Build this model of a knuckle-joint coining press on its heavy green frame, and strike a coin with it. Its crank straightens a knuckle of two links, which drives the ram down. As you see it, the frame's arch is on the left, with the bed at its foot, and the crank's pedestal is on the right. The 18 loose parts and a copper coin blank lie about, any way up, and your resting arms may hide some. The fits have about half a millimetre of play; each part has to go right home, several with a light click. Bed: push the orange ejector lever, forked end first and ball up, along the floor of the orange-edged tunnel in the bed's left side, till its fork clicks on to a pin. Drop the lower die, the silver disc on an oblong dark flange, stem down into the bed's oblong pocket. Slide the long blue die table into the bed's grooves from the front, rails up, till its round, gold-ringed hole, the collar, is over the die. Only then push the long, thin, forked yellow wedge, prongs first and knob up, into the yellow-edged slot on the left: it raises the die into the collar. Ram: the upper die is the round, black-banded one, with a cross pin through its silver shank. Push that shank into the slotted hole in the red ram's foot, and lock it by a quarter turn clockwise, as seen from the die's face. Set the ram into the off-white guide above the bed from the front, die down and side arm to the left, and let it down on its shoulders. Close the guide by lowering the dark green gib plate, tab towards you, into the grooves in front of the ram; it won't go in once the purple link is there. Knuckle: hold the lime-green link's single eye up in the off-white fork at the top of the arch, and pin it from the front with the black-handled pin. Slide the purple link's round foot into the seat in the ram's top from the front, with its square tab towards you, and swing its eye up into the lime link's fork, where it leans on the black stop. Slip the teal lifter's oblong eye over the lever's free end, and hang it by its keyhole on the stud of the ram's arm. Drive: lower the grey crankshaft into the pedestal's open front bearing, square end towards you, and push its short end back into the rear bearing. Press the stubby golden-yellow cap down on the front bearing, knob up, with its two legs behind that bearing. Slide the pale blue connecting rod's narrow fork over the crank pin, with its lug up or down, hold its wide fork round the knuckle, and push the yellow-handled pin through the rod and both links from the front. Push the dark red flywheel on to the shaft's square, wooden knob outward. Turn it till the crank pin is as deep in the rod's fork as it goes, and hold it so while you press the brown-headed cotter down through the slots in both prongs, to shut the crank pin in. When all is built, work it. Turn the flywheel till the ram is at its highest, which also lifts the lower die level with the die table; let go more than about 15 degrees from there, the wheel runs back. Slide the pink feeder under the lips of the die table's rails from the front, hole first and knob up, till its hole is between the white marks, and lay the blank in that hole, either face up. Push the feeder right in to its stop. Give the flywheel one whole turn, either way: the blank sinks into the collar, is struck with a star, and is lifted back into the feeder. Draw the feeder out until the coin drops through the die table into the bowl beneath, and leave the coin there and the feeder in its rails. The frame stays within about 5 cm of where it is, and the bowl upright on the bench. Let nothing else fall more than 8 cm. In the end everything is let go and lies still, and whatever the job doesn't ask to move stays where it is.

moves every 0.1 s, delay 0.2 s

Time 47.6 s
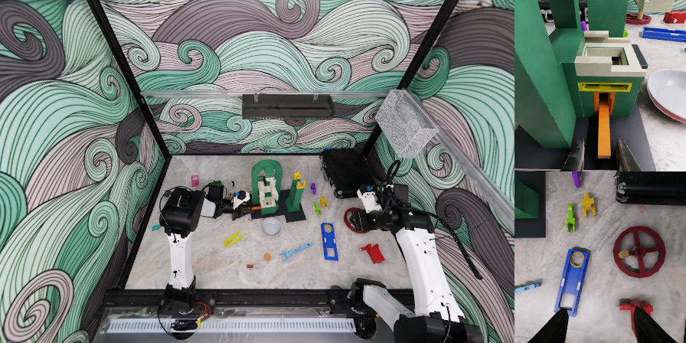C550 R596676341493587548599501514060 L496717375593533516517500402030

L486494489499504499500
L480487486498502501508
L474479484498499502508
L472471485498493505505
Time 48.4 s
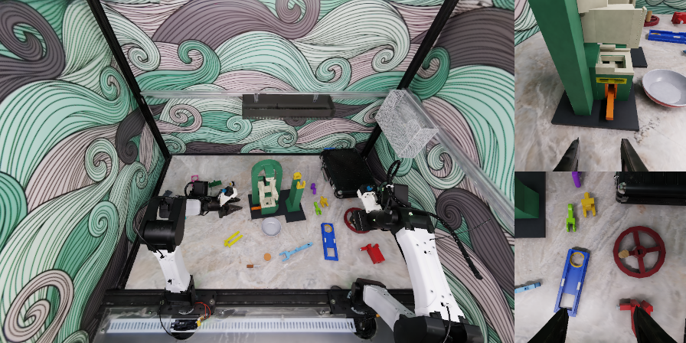C550 R596676341493587548599501514060 L481703373588538529529505404037

L462509507486474506500
L460511509486474505500
L459511510487474504500
L459511510488474503500
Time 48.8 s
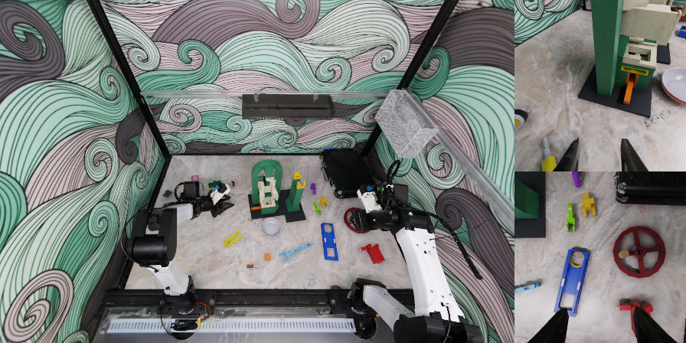C550 R596676341493587548599501514060 L470702376576547546551501414037

L459511508488474502500
L460510507489474501500
L460508507490474501500
L461506506491474501500
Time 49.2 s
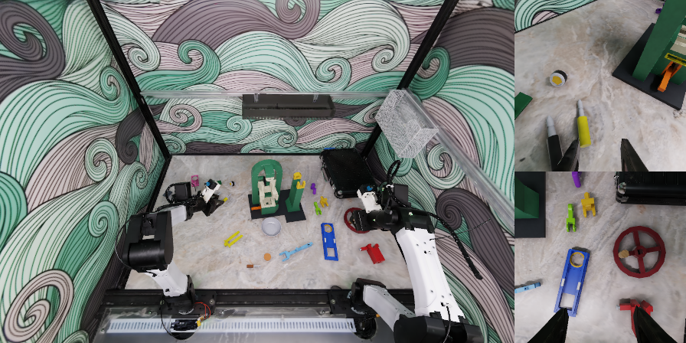C550 R596676341493587548599501514060 L457704379561554558572494431037

L462505506492473501500
L463503505492473501500
L463503504493473501500
L460501505494472501500
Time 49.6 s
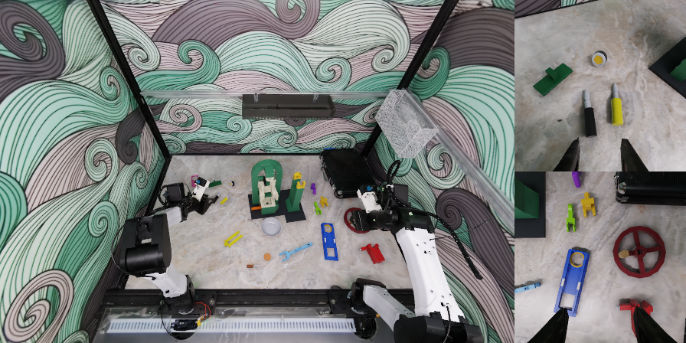C550 R596676341493587548599501514060 L445705381544560567587490452037

L458500505494472501500
L454499505494472502500
L451497505495472502500
L462495505497479502500
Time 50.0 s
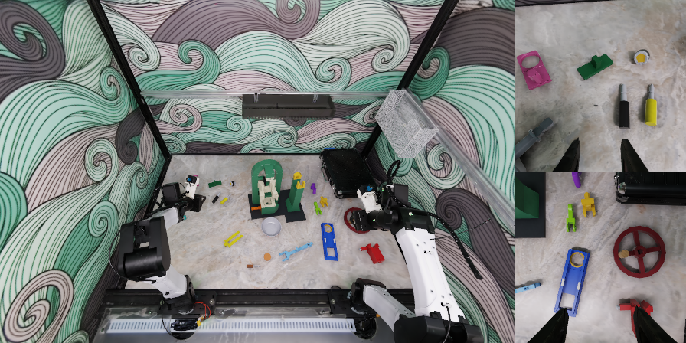C550 R596676341493587548599501514060 L433705382524564573597490477037

L461492506498481503500
L459493506497482503500
L460493506498483503500
L457495505497482504500
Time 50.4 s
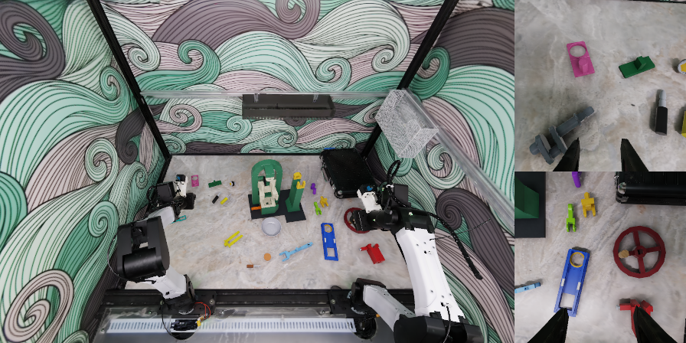C550 R596676341493587548599501514060 L421704383507567574600492498037

L456501503495482503500
L456504502494483503500
L458508502494484503500
L464511501495487502500
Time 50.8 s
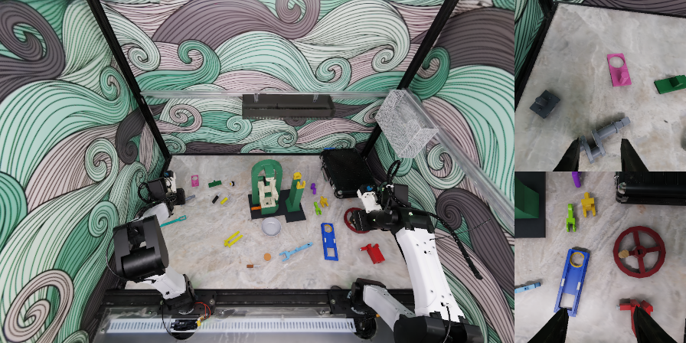C550 R596676341493587548599501514060 L408700385492567574599495515037

L471512501495489502500
L475510501496491501500
L482507502497493501500
L486508503497495501500
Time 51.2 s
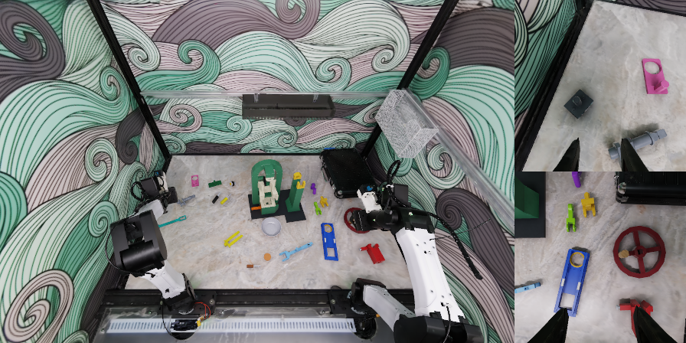C550 R596676341493587548599501514060 L398702385483569570597498526037

L489510504497496501500
L490512505497496500500
L489512505498496500500
L489510505499497501500
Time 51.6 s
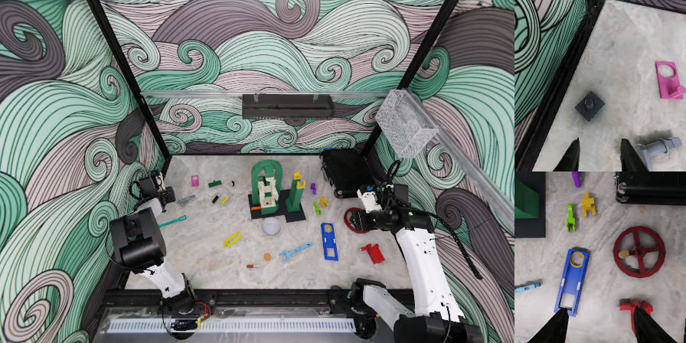C550 R596676341493587548599501514060 L396703386480570569596499529037

L488508506499497501500
L490506507500497502500
L492503507
L494502506
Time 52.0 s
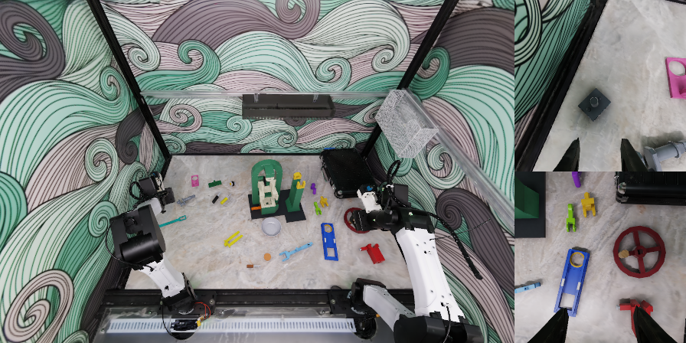C550 R596676341493587548599501514060 L394706386479571567595499531037

L495502506
L495502505
L496502505
L497502504
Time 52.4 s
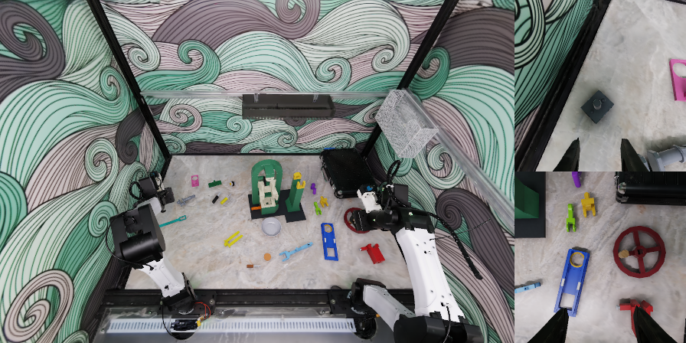C550 R596676341493587548599501514060 L393706386477571567595500532037

L498500503
L499499502
hold
hold
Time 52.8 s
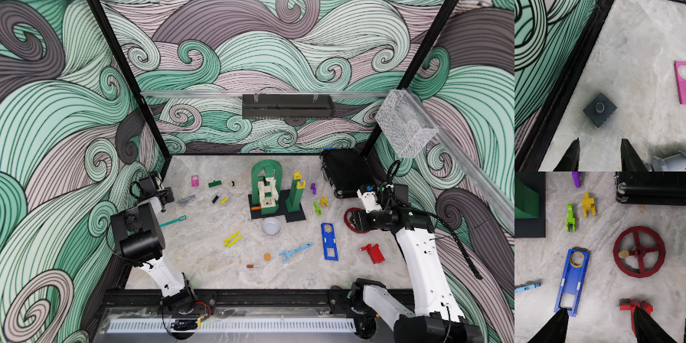C550 R596676341493587548599501514060 L392706387476570567594500533037

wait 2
L500505505
L500510509
L498514513
L497514513499500499500
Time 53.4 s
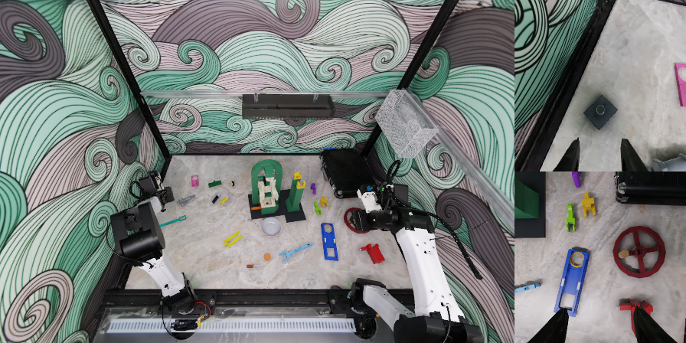C550 R596676341493587548599501514060 L391707388476570567594500534037

L498512514
L498508514
L500507511
L501506509
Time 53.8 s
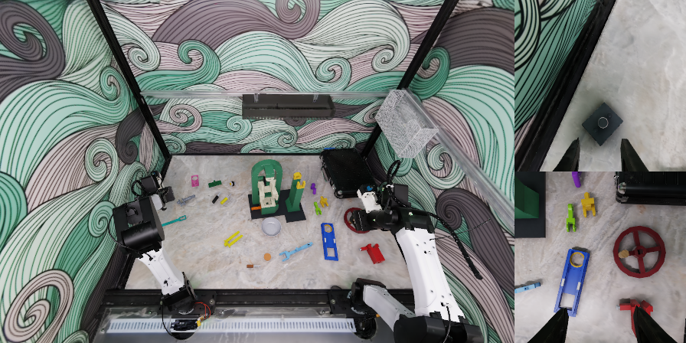C550 R596676341493587548599501514060 L389712392476572566594500534037

L501506507
L501505507
L501505507
L501505507
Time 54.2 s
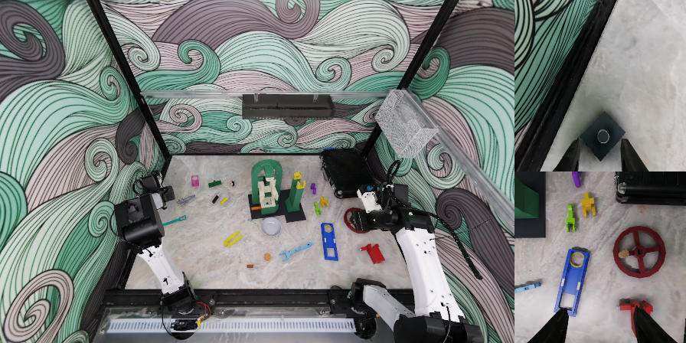C550 R596676341493587548599501514060 L389715394476571566594500534037

L502504506
L502504505
L503503503
L503502503
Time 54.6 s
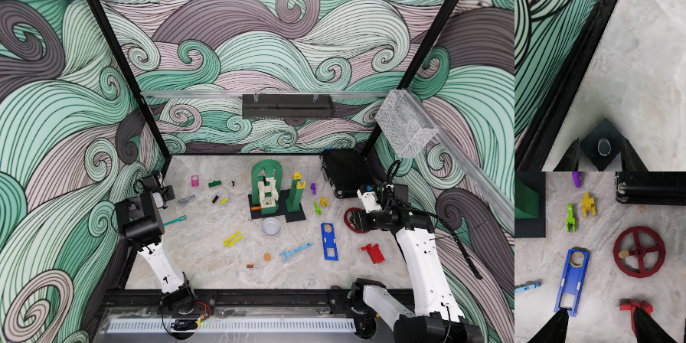C550 R596676341493587548599501514060 L388716396476571566594500534037

L503501502
L503501502
L503501501
L503501501
L503501501
L502501500
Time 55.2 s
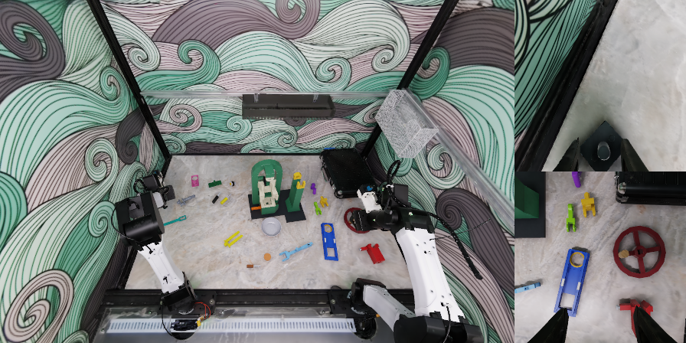C550 R596676341493587548599501514060 L388716396476571566594500534037

hold
hold
hold
L500501500500500500463
L500501500500500500463
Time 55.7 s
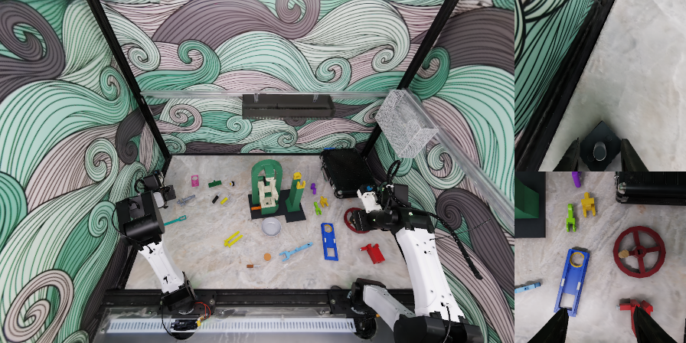C550 R596676341493587548599501514060 L389716396477571566594500534037

L500500500500500500483
L500500499500500500491
L500500499500500500491
L500500499500500500491
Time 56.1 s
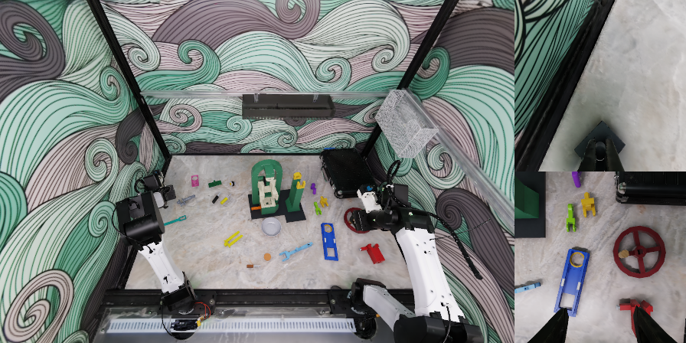C550 R596676341493587548599501514060 L389716396476571566594500534010

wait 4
R492490494502497503495 L500499499
R484480488504495505495 L500497499
R469480489508491510500 L500492499
R457484492512489514500 L500488499
R463493495509490513500 L500488499
R461499502508493515500 L507476498500499499491
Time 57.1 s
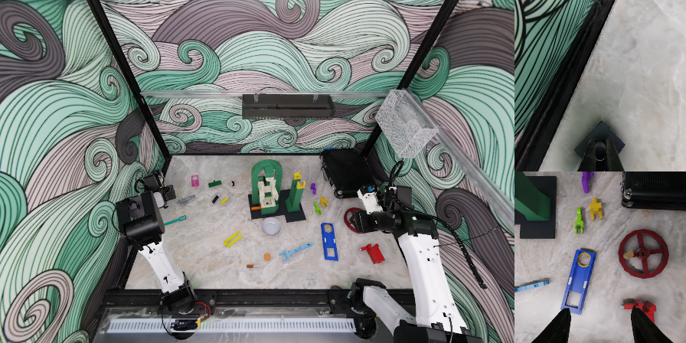C550 R590671339485583554598505520056 L389716396476571566594500534010

R459497509510494517500 L514465496500499498491
R461496511510495516500 L516461497
R462491512510497517500 L523458496504499497491
R463484513511498517500 L529460494505498495491
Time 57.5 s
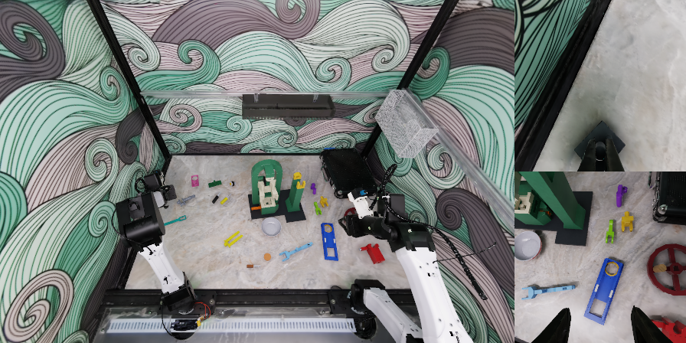C550 R578673338470577557594515529056 L392713395478573565594499534010

R458483513511498519500 L535464489504497493491
R470487511508499515500 L527476489502497494491
R471485508508500515500 L528482486502497494491
R470483506508500516500 L530486484502496493491
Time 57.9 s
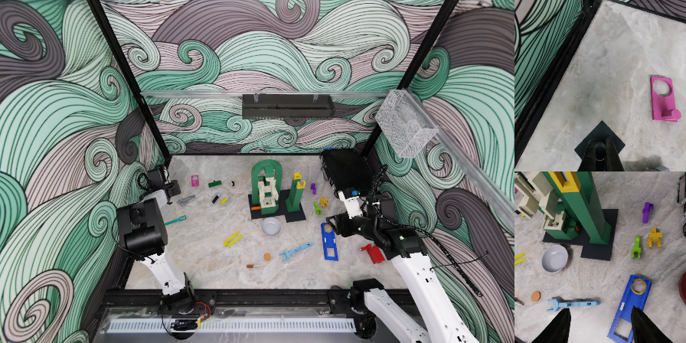C550 R568670340458567561590526535056 L402703394481571568594493533010

R462481503509498518500 L538485480502496492491
R474484505507500514500 L529482487503497494491
R477483504507501514500 L528481488505496494491
R476481501508502515500 L528483486505496494491
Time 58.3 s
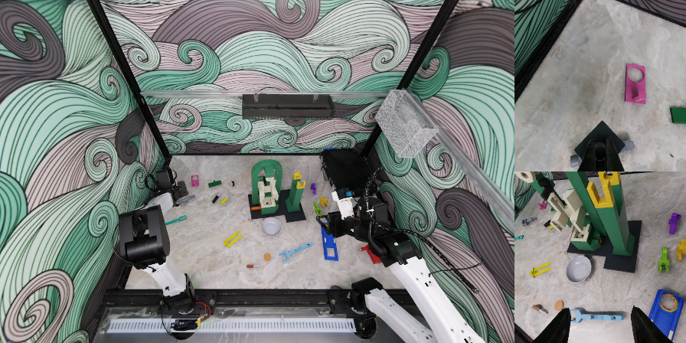C550 R558667339446557562584536540055 L413701390486572568593486534010

R470481497508500517500 L535485481505495493491
R479482499507501514500 L528484488506497495491
R482480502507502515500 L527482489507497494491
R480480500508502516500 L527483488508496493491
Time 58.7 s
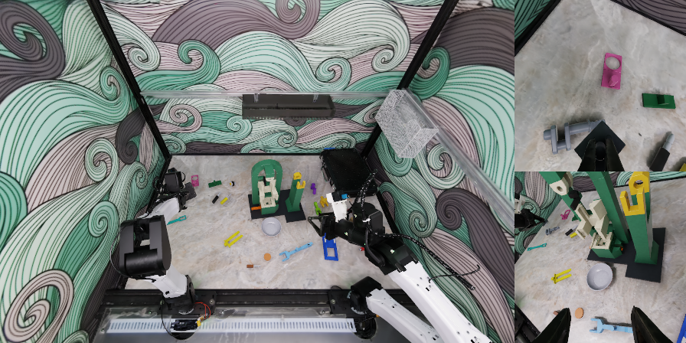C550 R550664337438547563578544544055 L424699386489571570591479535010

R474480496508500518500 L533482486510496492491
R481482499507501515500 L526481492509497494491
R483478501507502516500 L526478493511497493491
R482477501508502517500 L526477493513497492491
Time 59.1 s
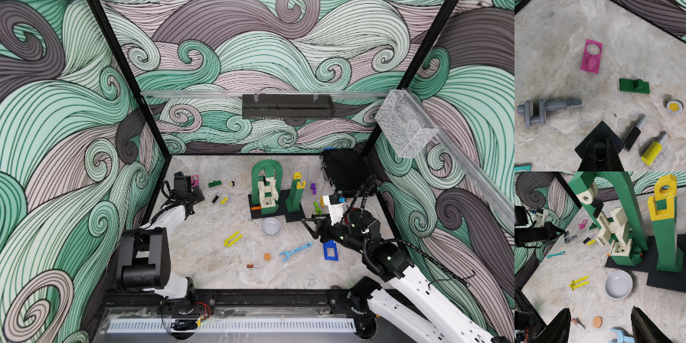C550 R543662334431536563571552548055 L435698381494569572590472534010

R476477496508500519500 L533478488514497491491
R483480499507501516500 L526479493512498493491
R484477500507501517500 L525477495513497492491
R482476499507501518500 L526475494514497490491
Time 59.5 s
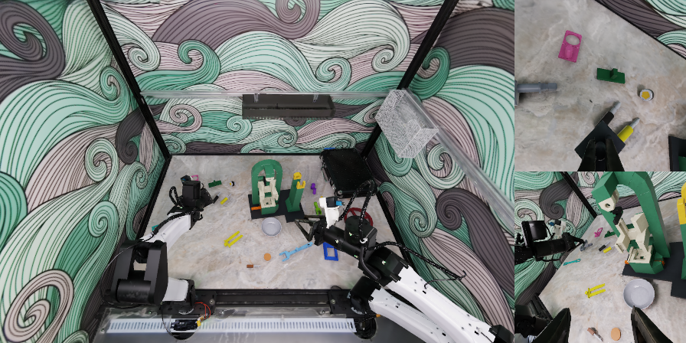C550 R537660332426525562563558552055 L445695377499563577588463531010

R476478495507499519500 L532475489515497488491
R483482498506500515500 L525476493513498490491
R486481499506501516500 L523474494514497489491
R485478497507501518500 L524473492514497487491
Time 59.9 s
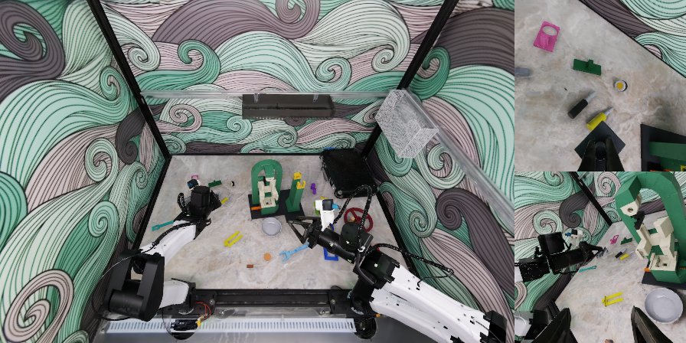C550 R530658330421514560554563556055 L456692373506556582584453526010

R482479493506499519500 L528474488515498487491
R481481492506498519500 L532471486516499484491
R484479491506499521500 L531469486516497482491
R488478491506499520500 L524471488515496483491
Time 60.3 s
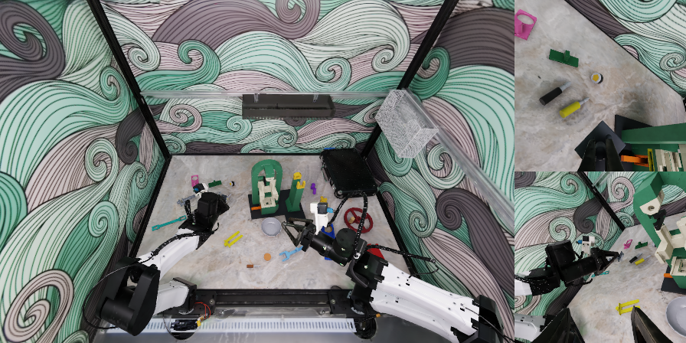C550 R524657328419503558545567559055 L466689369513548587579442521010

R489478489506499521500 L524469486514496480491
R491477487505499522500 L523469484514495478491
R494478488505499520500 L518471487512495481491
R496478487504499521500 L518471484512495478491
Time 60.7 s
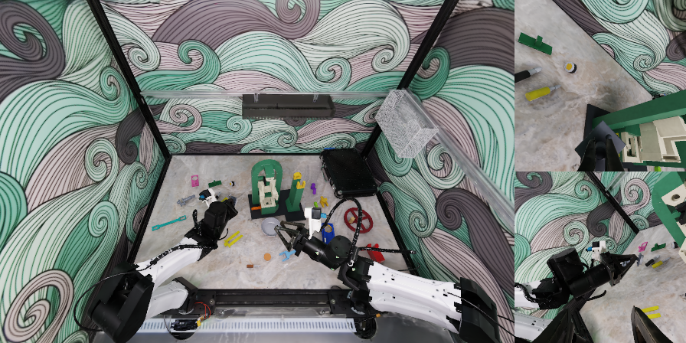C550 R518657324417492555534570563055 L476684363520537591569428514010

R498478486504499522500 L518470482512494476491
R497480484503498522500 L520469476511494472491
R499480485503498521500 L520467474511494470491
R500476491503499520500 L514466475509492468491
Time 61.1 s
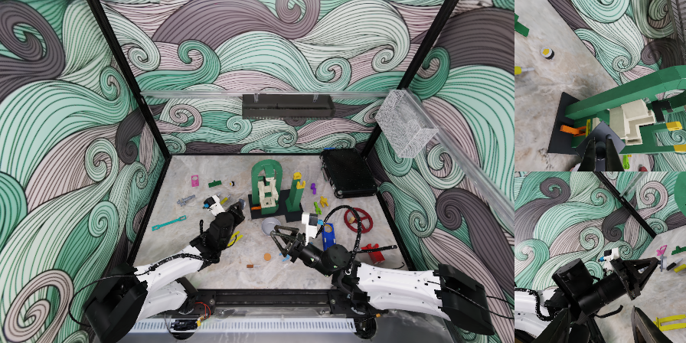C550 R514657319416480551523572565055 L486680356526526593554416508010

R498475495502499519500 L511467475508492468491
R501478498502500515500 L509466474507493468491
R503481498501500511500 L507466473506494468491
R505480498501500510500 L505463473506496468491
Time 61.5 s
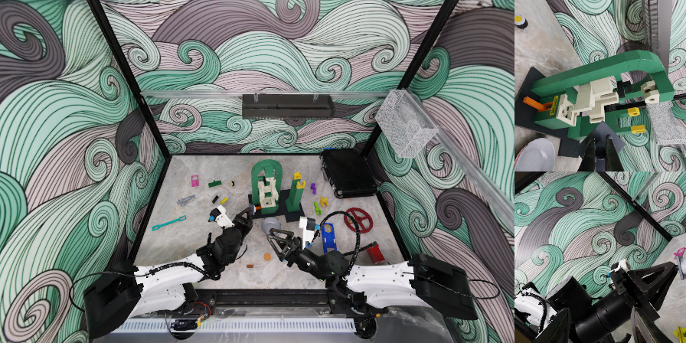C550 R511656318418471549514574566055 L495674347531512594530405503010

R504483498501500508500 L504460473506497468491
R503486498501500506500 L499468482505497476491
R502488498500500505500 L498467481504499477491
R501490498500500504500 L497467481504501478491
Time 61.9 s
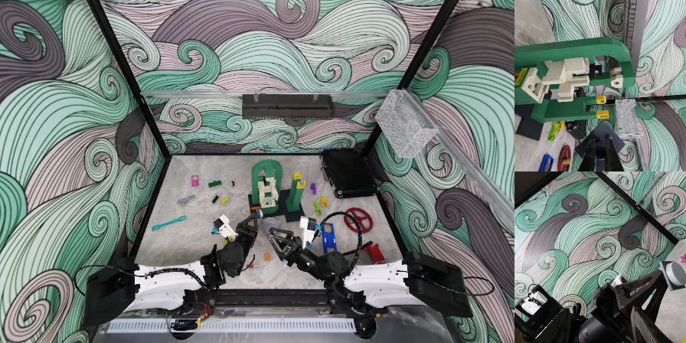C550 R512653318420466549510574567055 L501665337534499594504400497010

R501492499500500503500 L498470481504502481491
R501494500 L497474481502504481491
R501497500 L494479482501504483491
L494482482500505484491
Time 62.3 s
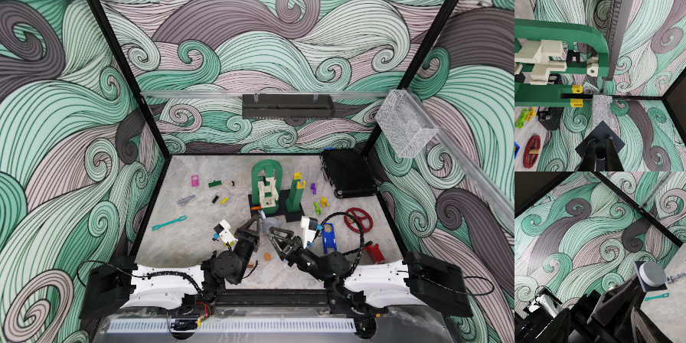C550 R512651317421464549508574567055 L502657332535490593487401494010

L495486487500503488491
L495490489499503489491
L495494490499503490491
L495495489499504490491
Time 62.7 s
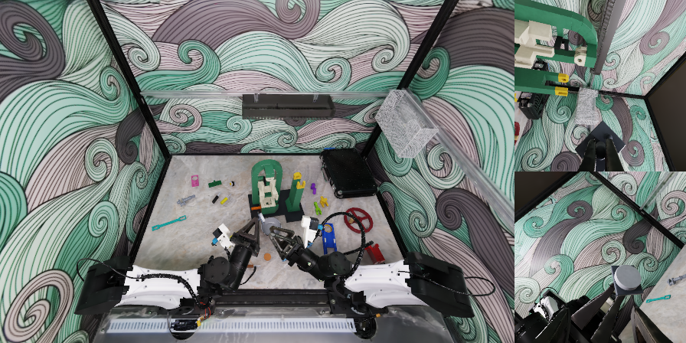C550 R512650317421463549507574567055 L501653327537485592474404495010

L494495490499503490491
L495495493499502493491
L495495494499502493491
L495496493498503492491
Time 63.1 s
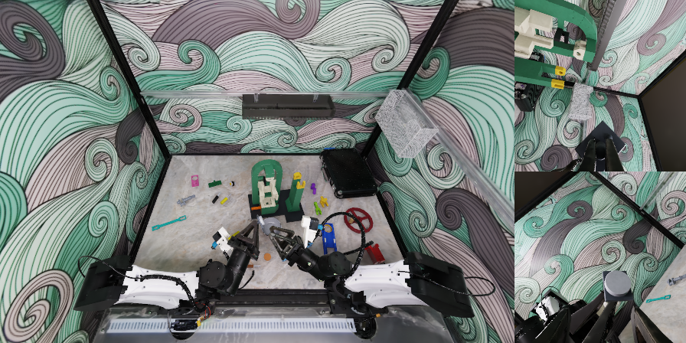C550 R512650317421463549507574567055 L501652324539483590466406497010

L495497492498503492491
L496498494498503494491
L497498497499502496491
L498498499
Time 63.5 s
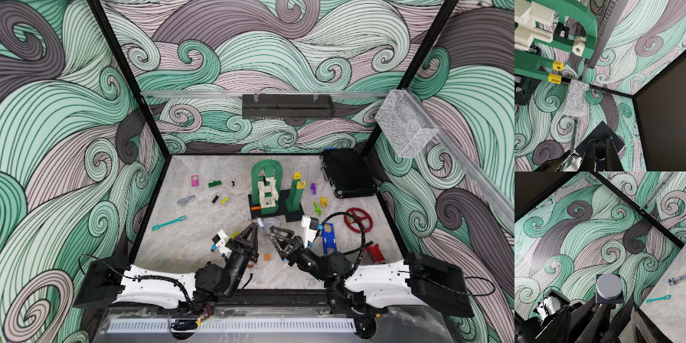C550 R512650317421463549507574567055 L500652322540482590460408500010

hold
hold
hold
hold
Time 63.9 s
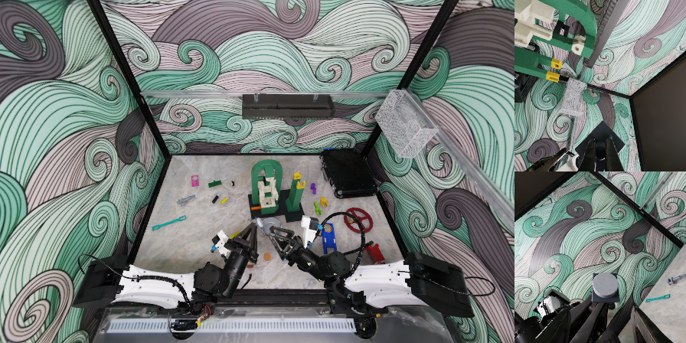C550 R512651317421464549508574567055 L500651322540482590458409500010

hold
L501502499
L502502499
L502501499
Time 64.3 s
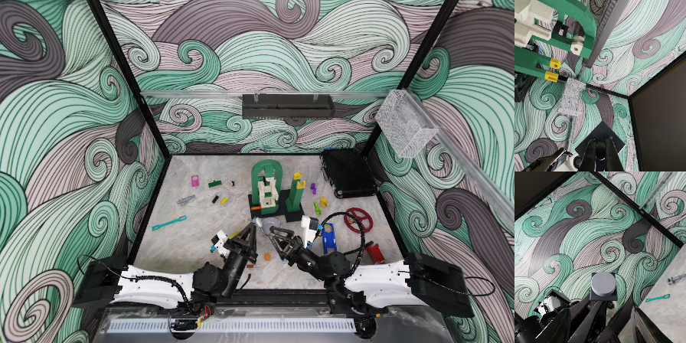C550 R512651317421464549508574567055 L499651322540482590457410501010

hold
hold
hold
hold
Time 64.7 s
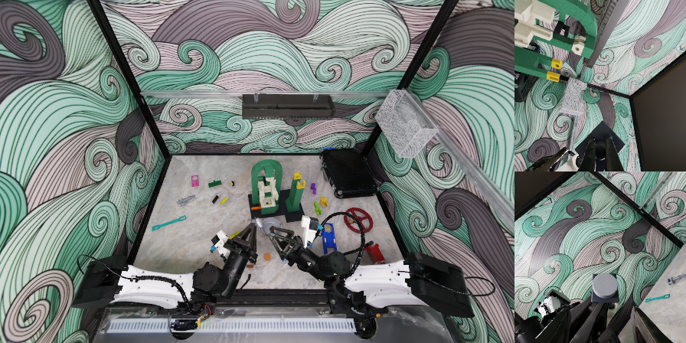C550 R512651317421464549508574567055 L499651322540482590458409501010

hold
R496499504
R492498509
R489499512499500501500
R488501512
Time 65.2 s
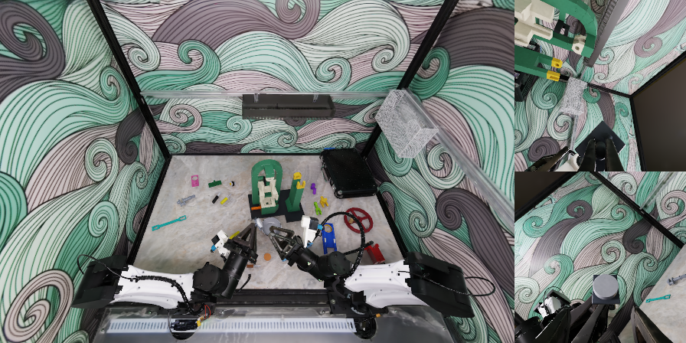C550 R511649318421463549507574567055 L499651322541482590458409501010

R491501510499498501500
R493497507
R494496505
R494497504
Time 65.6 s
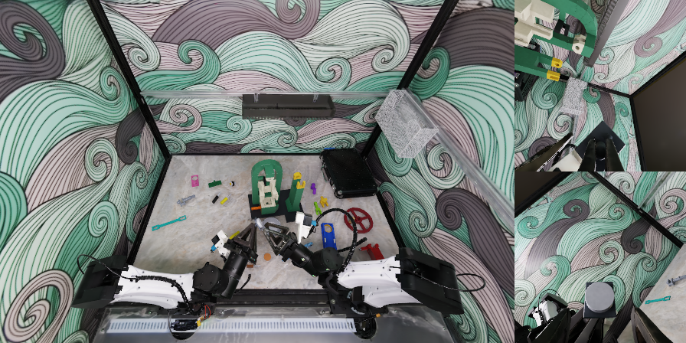C550 R508650321421465550508575566055 L499651321541482590458409501010

R495497504
R495498505
R496498505
R496500505
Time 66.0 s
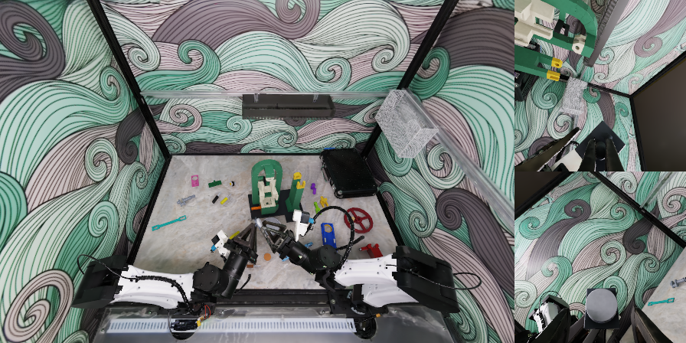C550 R506648322421463549506575566055 L499651321541482590458409501010

R497501504
R498503503
R499503503
R499504502
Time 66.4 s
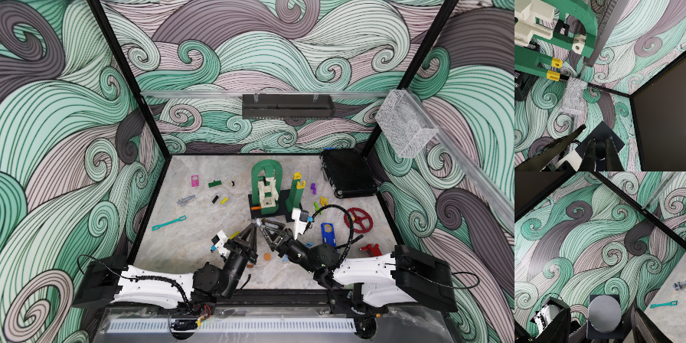C550 R505647322421463549506575566055 L499651321541482590458409501010

R499504502
R499503502
hold
hold
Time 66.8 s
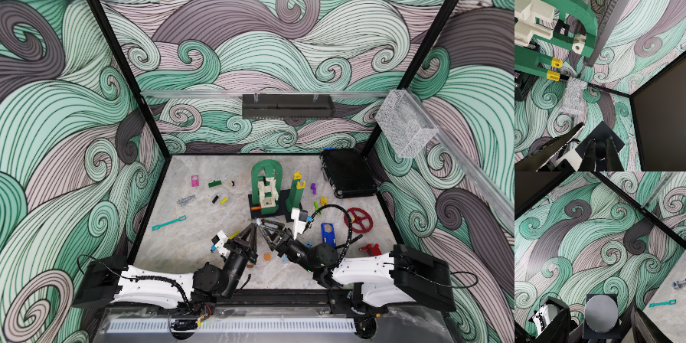C550 R505649323420464549507575566055 L499651321541482590458409501010

R501498499
hold
hold
hold
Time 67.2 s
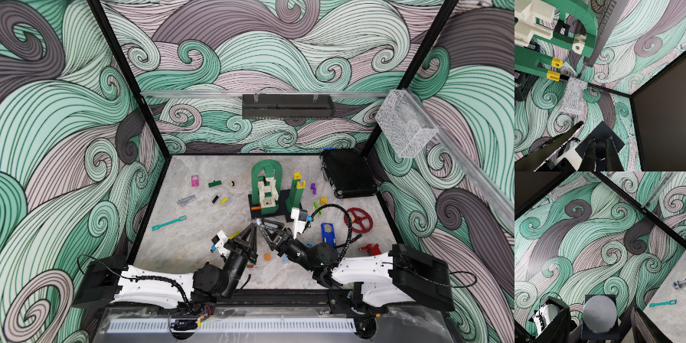C550 R505648323421463548506575566055 L500651321541482590458409501010

hold
R500501500500500499460
R500501500500500499460
R500500500500500500463
R500500500500500500471
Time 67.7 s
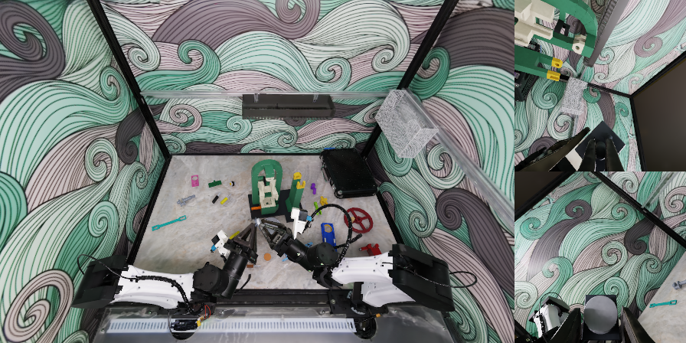C550 R505648323421463549506575566029 L500651321541482589458409501010

R500500500500500500471
R500500500500500500471
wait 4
L500500500500499500523
L500500500500500500523
L500500500500500500518
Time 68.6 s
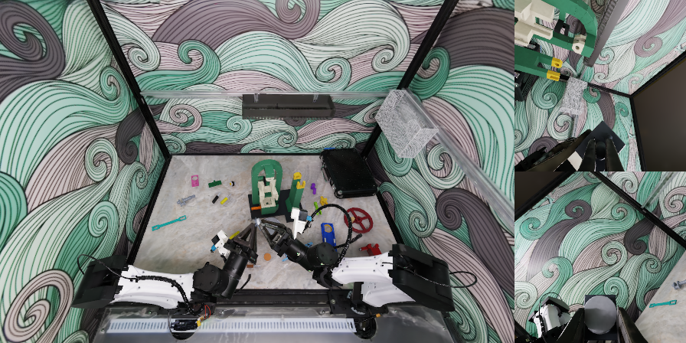C550 R505648323421463549506575566029 L500651321541482589458409501013

hold
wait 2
L498501499
L497501497
L496503494
